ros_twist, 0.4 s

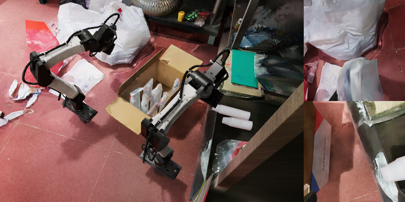R 272 -322 461, 48 0 -88, -2 -100 -1, 94. L 303 272 410, 65 36 -67, 20 -93 -31, 30. Camera -335 -450 1314, 44 30 -84, 57 -82 1

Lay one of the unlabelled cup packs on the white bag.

right_twist: {linear: {x: 0.000, y: 0.000, z: 0.000}, angular: {x: 0.00, y: 0.00, z: 0.00}}
right_gripper: {position: 0.094}
left_twist: {linear: {x: -0.028, y: 0.088, z: -0.117}, angular: {x: 0.23, y: 0.17, z: 0.17}}
left_gripper: {position: 0.000}
